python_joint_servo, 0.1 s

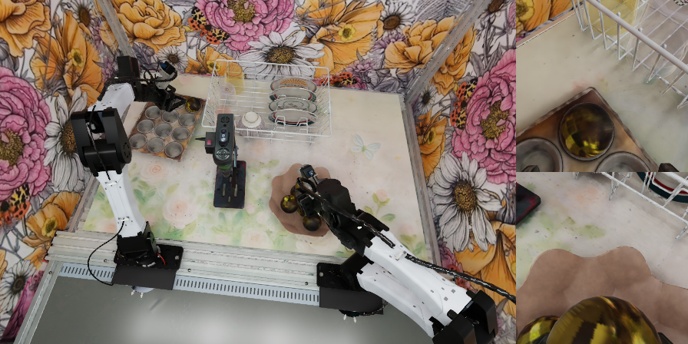R joints 43 45 26 -19 11 -3, 223 -145 137, 70 38 -60, 58 -80 16, 56. L joints 14 125 100 -32 43 42, 537 320 127, 55 -57 -61, -69 -72 5, 67. Camera -133 -23 895, 46 3 -89, 10 -99 2
right.servo_j([0.744, 0.784, 0.458, -0.338, 0.193, -0.056])
right.gripper.move(0.056)
left.servo_j([0.237, 2.175, 1.739, -0.555, 0.758, 0.740])
left.gripper.move(0.067)

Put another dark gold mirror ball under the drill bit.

right.servo_j([0.751, 0.787, 0.460, -0.329, 0.198, -0.055])
right.gripper.move(0.054)
left.servo_j([0.238, 2.182, 1.732, -0.548, 0.754, 0.739])
left.gripper.move(0.068)
